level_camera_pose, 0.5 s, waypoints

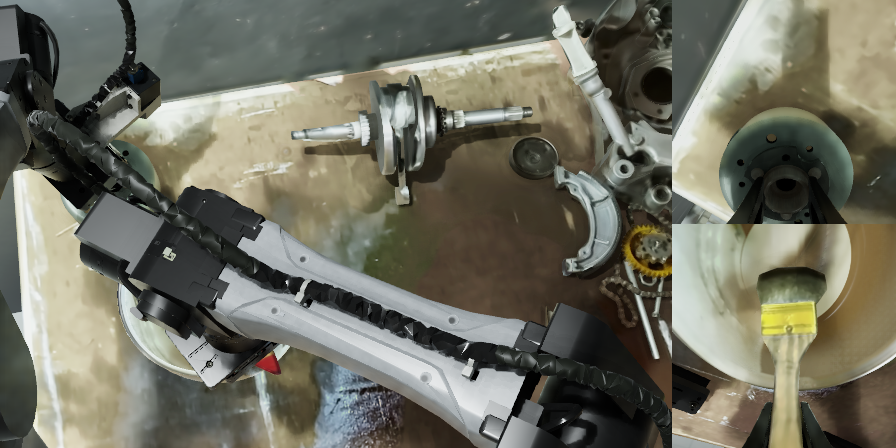R -79 701 132, 3 100 -5, 76 1 65, 21. L -250 768 331, 12 98 18, 73 3 -68, 32. Camera 822, 0 94 33, 100 0 0
R480675283503600495576501565021 L437692333512598518573503432032

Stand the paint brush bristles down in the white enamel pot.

R483676282506600494577499563000 L438696330515598513573498432000
